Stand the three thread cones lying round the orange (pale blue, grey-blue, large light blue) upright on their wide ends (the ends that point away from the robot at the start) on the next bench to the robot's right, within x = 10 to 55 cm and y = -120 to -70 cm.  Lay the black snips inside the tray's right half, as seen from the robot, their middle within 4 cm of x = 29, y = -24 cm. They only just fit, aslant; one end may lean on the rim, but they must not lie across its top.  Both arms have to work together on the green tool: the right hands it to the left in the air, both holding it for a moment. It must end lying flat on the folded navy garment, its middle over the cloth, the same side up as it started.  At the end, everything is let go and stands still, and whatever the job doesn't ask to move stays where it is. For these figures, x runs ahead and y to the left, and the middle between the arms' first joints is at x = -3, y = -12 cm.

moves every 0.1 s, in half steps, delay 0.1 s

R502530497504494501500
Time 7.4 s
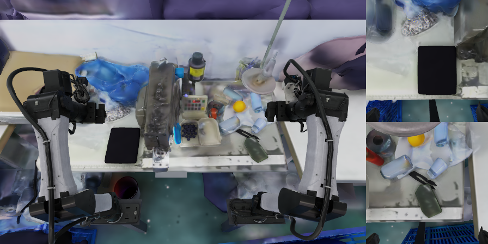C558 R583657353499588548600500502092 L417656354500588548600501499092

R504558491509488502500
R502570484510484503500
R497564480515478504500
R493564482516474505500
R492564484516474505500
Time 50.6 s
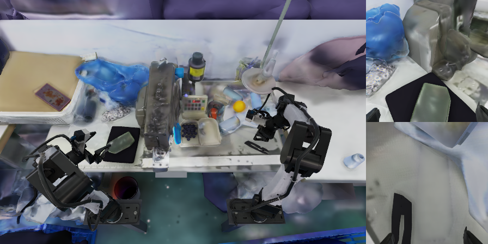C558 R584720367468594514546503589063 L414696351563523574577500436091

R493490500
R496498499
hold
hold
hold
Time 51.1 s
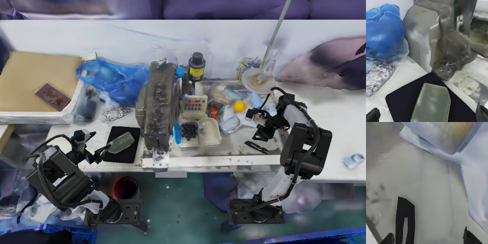C558 R583719367467593516547502588063 L414696351563523574577500436091

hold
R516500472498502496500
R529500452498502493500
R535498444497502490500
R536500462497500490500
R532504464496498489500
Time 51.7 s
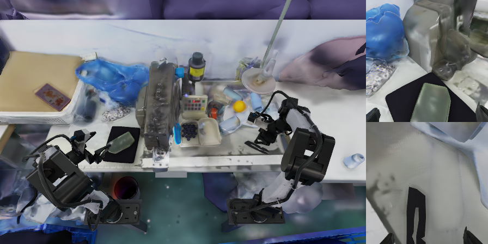C558 R584718361468593516549501587063 L414696351563523574577500436091

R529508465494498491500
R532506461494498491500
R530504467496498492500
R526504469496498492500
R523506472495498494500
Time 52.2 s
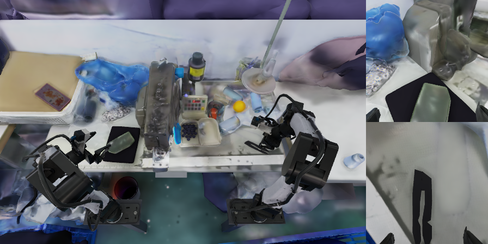C558 R588718356471594516549500587063 L414696351563523574577500436091

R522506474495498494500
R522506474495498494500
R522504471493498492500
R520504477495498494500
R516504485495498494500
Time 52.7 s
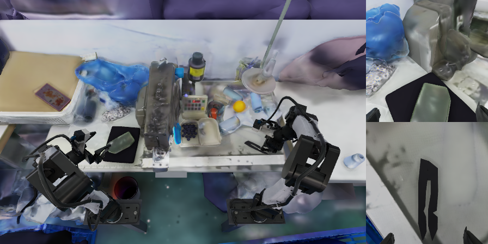C558 R590718353472595515549500587063 L414696351563523574577500436091

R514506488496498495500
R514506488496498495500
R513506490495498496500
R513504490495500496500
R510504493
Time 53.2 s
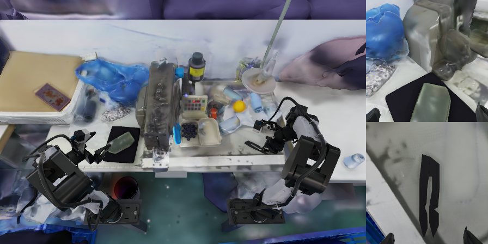C558 R590718352473595515549500587063 L414696351563523574577500436091

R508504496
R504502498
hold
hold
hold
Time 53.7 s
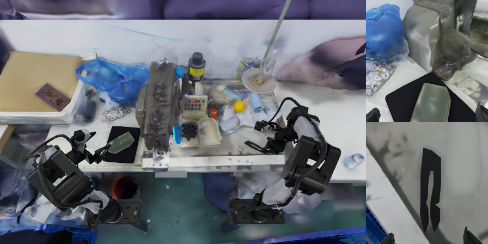C558 R592718351474596513548501587063 L414696351563523574577500436091

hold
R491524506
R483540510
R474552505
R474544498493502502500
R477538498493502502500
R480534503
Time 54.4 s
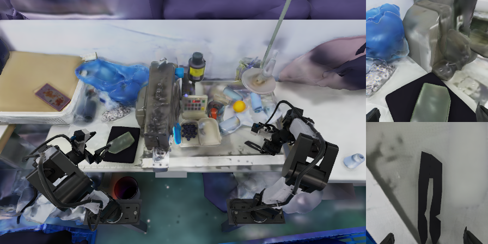C558 R590724352475596514548499588063 L414696351563523574577500436091

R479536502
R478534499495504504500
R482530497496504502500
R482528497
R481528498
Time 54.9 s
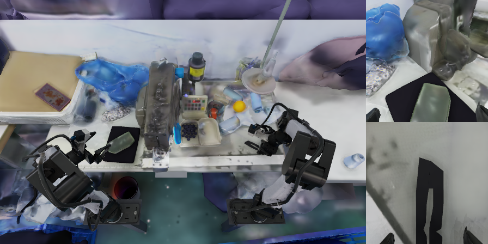C558 R588728353475596515549499587063 L414696351563523574577500436091

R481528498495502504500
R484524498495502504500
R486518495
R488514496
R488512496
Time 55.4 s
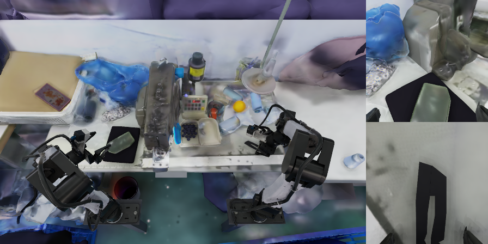C558 R587730353475596514549500587063 L414696351563523574577500436091

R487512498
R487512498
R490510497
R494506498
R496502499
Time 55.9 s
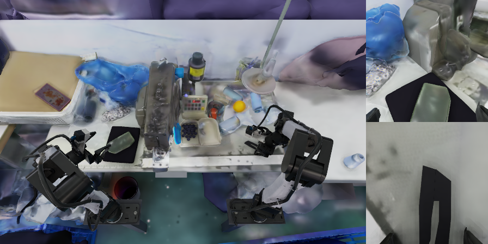C558 R586732353475596513550501587063 L414696351563523574577500436091

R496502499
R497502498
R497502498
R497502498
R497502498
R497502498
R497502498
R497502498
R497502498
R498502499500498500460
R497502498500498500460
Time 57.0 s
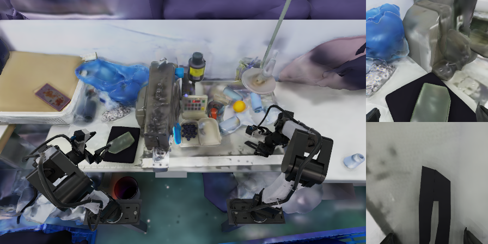C558 R586732353475596514550501587052 L414696351563523574577500436091

R497502498497498500474
R498502496497498500486
R497502498499500502487
R498502499500500500487
R503470512507500498490
R508438526514502495490
R496428525514512495490
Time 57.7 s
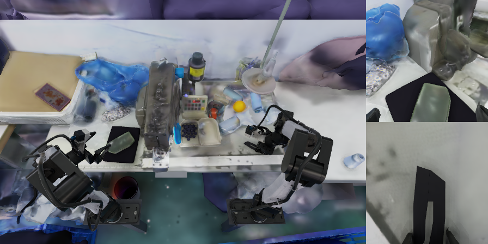C558 R586731353474596513550502587029 L414696351563523574577500436091

R491420528516524495490
R481428516512538497490
R476440499506548499490
R469444491503554500490
R464446488500556500490
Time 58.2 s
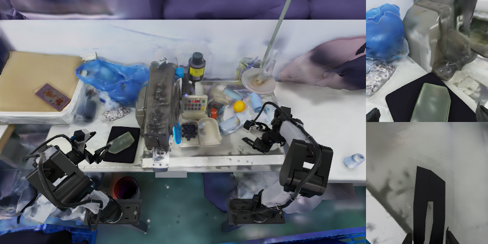C558 R580722353477596518562500579029 L414696351563523574577500436091

R463442499503560500490
R464438508503562500490
R458436509503564500490
R455432513506566499490
R451422528511566498490
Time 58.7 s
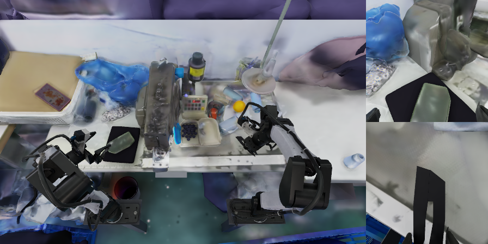C558 R568716349482597518582504557029 L414696351563523574577500436091

R452416537514568498490
R450416540514570498490
R448418539514570498490
R445424539516570499490
R444434541513572500490
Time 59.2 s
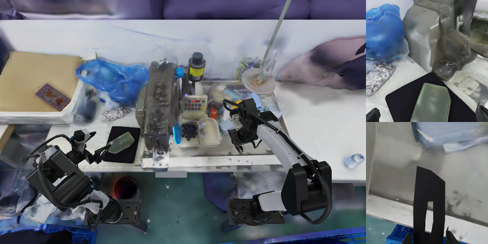C558 R553705351491597521596503528029 L414696351563523574577500436091

R444444538510572500490
R441448541513572500490
R441454541514570501490
R439458541516570499490
R440466540516570499490
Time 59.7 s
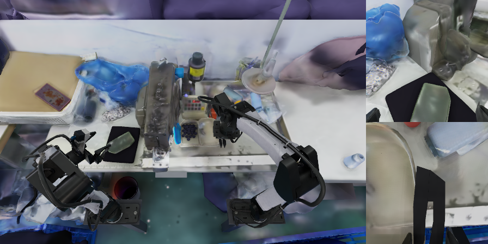C558 R538700355502598521600499493029 L414696351563523574577500436091

R440472540516568499490
R455482539517564498490
R467490540518558496490
R486504535517542498490
R497510530517528500490
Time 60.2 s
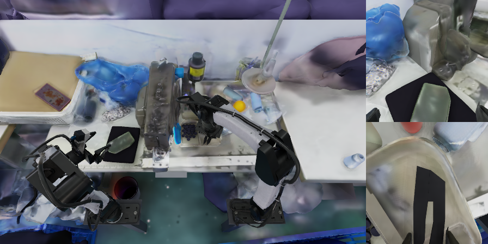C558 R526703358513597518592494461029 L414696351563523574577500436091

R505510526516516499490
R511514518512510497490
R510518517511508498490
R510518517510508497490
R508514513507506498490
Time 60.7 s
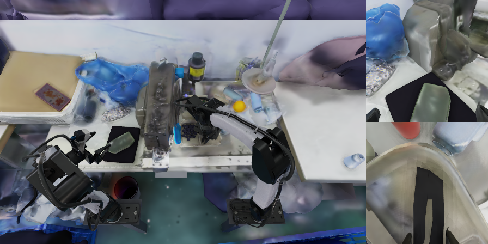C558 R525707360515597522589497454029 L414696351563523574577500436091

R507514510504504498490
R507518508
R508520506
R508516503
R508512503
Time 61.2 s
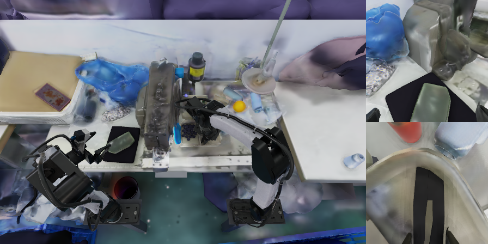C558 R525709361515596524588498453029 L414696351563523574577500436091

R508510503
R508508503
R508508503
R506506502
R503504502
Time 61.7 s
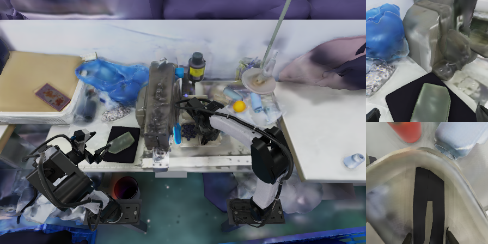C558 R525710361515596524588498453029 L414696351563523574577500436091

hold
hold
hold
R502500501500502500516
R502500501500502500516
R502500501500502500511
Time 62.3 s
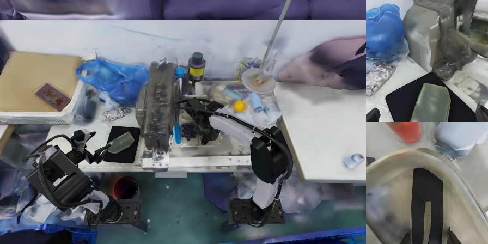C558 R526710361516596524588497453037 L414696351563523574577500436091

R494500501
R494502501
R493500502
R488468509505500506500
R482434517510500510500
R484412515510500510500
R488394516513500510500
R519410512520508510500
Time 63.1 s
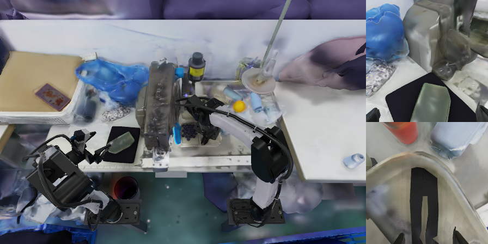C558 R526706361516596522588496452042 L414696351563523574577500436091

R546426505524518511500
R576444492526526509500
R588452486528530509500
R567458491524522505500
R563462500526524505510
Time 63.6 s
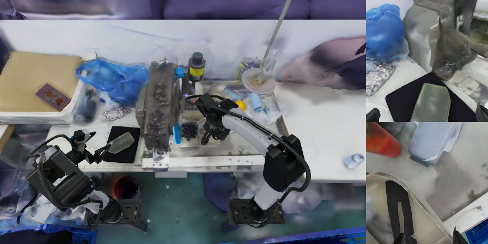C558 R535702359515595526581503442042 L414696351563523574577500436091

R563464510532526507510
R578478519534534508525
R578482529532534507520
R567484528528528503509
R551490526520520500508
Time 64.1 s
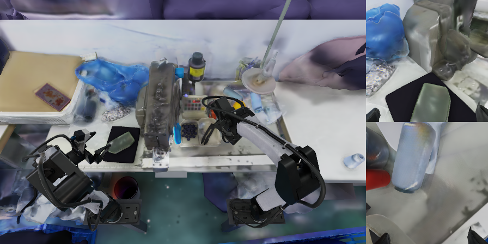C558 R547705362515592535568516429071 L414696351563523574577500436091

R535482529520516500508
R531478531518514499500
R530480527514512498500
R526484525512510497500
R524486521511508496500
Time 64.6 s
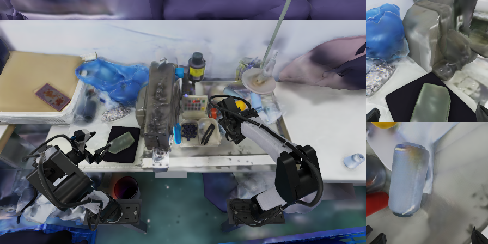C558 R552708366517591539561521424078 L414696351563523574577500436091

R521486518511506496500
R521484518511506496500
R521484518511506496500
R521482518509506494500
R518480513508506496500
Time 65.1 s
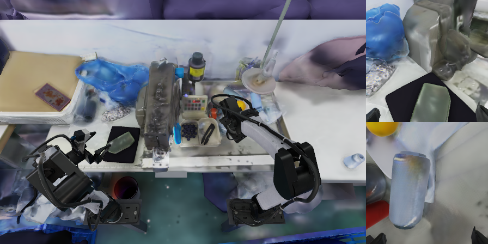C558 R554710369517590540559523422078 L414696351563523574577500436091

R516476512509504494500
R512472511511504496500
R512470511511502496500
R513472510511502496500
R513472510511502496500
R511474508508502496500
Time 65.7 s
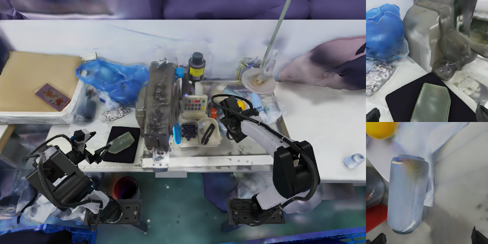C558 R555710370519590540558523422078 L414696351563523574577500436091

R508474506507502498500
R504476505507500500500
R501478506506500502500
R499486504
R498494503
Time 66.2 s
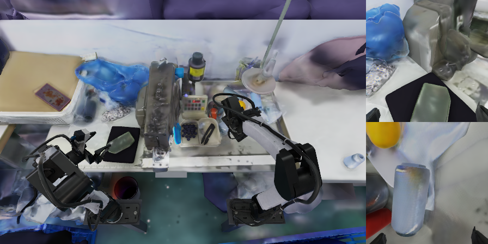C558 R556708370520588542557525422078 L414696351563523574577500436091

R498496503
R498496503
R498496503
R496498502
hold
hold
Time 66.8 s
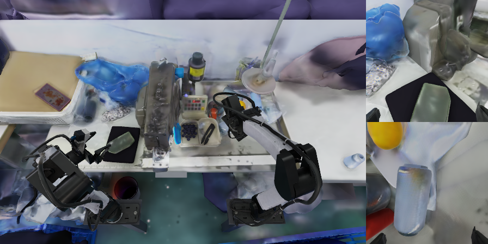C558 R556707371520588543557525422078 L414696351563523574577500436091

hold
R510516523500506497500
R521532546501512496500
R525542554501514496500
R525560549495514494500
R521560548494514495500
R518556549495512496500
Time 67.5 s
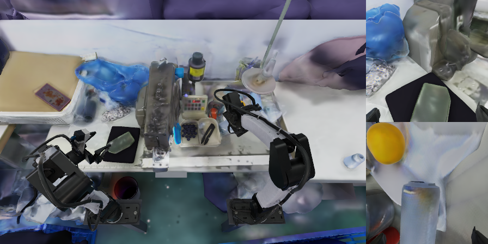C558 R559712379523587542553525419078 L414696351563523574577500436091

R514544531497510498500
R510540520496508499500
R504540518494506501500
R504544518493506500500
R502544514493506500500
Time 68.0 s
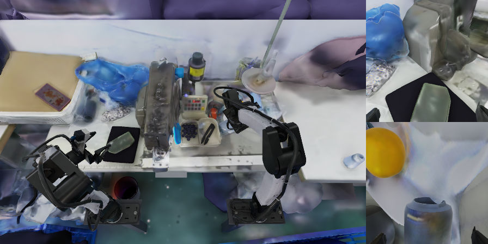C558 R561718385526588539550523417078 L414696351563523574577500436091

R502540511494504501500
R501536508496504502500
R501534508495504504500
R500536507495504504500
R498536509495504504500
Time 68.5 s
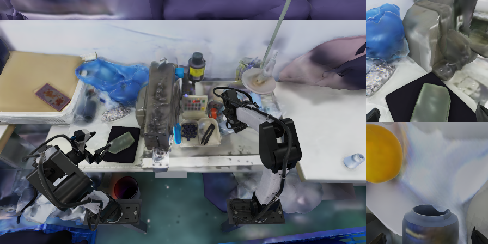C558 R561722388526589537549521416078 L414696351563523574577500436091

R498532503495504504500
R498528503496504502500
R499522502
R497522500
R498524499
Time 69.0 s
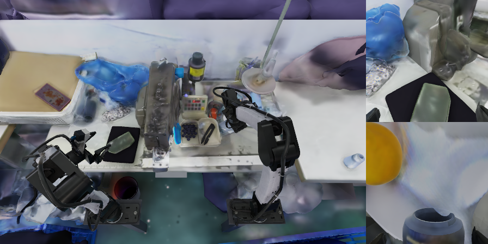C558 R561724388526589537549520415078 L414696351563523574577500436091

R498524499
R498520499
R498512499
R498504499
hold
